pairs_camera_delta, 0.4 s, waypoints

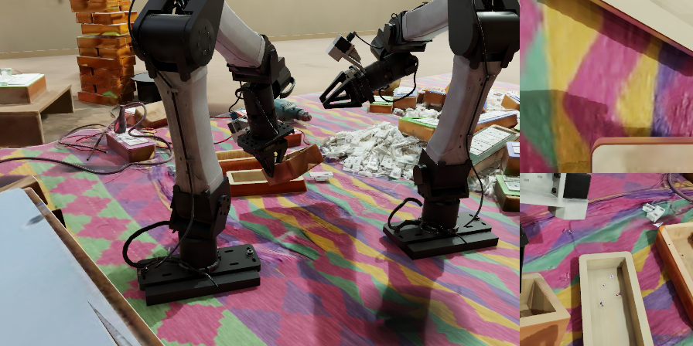R 148 -159 1031, -89 44 16, -5 -43 90, 40. L 26 -6 979, 17 82 54, 77 -45 45, 11. Camera 462, 0 -92 -38

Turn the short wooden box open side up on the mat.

R: position x=+3 y=+8 z=-1 rotation rx=-3.1 ry=+0.4 rz=-0.4 grip=-1 | L: position x=+1 y=+5 z=+21 rotation rx=+20.4 ry=+6.8 rz=+27.9 grip=-11
